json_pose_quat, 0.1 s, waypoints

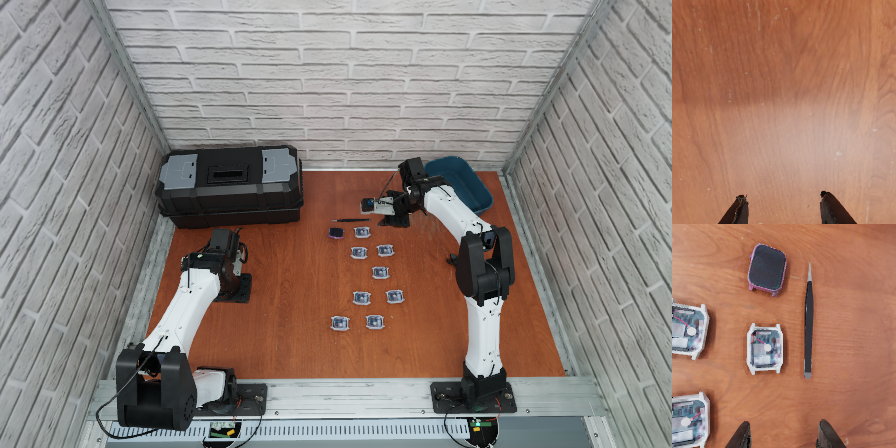R 477 -104 92, 23 48 -85, 96 4 28, 39. L 234 285 98, 19 1 -98, -4 -100 -2, 39. Camera -148 50 987, 56 -2 -83, -1 -100 1
{"right": {"position": [0.477, -0.104, 0.092], "rotation": [0.076, -0.639, -0.718, -0.264], "gripper": 0.039}, "left": {"position": [0.234, 0.285, 0.098], "rotation": [0.006, -0.995, 0.020, -0.095], "gripper": 0.039}}

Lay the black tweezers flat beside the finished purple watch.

{"right": {"position": [0.471, -0.105, 0.120], "rotation": [0.076, -0.629, -0.716, -0.294], "gripper": 0.040}, "left": {"position": [0.234, 0.284, 0.098], "rotation": [0.005, -0.995, 0.022, -0.095], "gripper": 0.040}}
